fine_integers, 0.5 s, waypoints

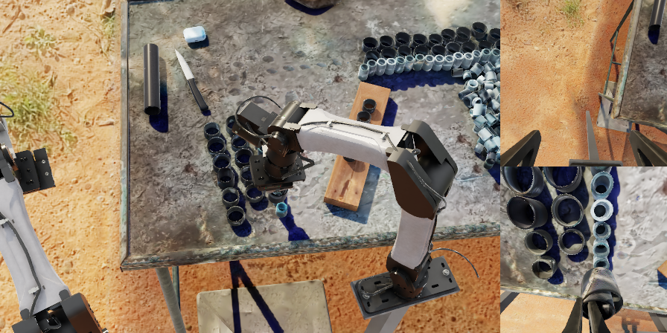R 249 -99 96, 8 8 -99, -9 -99 -9, 7. L 281 362 295, 46 1 -89, 3 -100 0, 92. Camera -361 130 1255, 50 -15 -86, -28 -96 0
24926,-9881,9642,-30543,1395,-1216,696,28088,36194,29511,-30482,-430,-7374,9200

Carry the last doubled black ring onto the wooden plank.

26630,-23502,9653,-30922,2190,-1295,134,28079,36180,29526,-30483,-411,-7380,9200
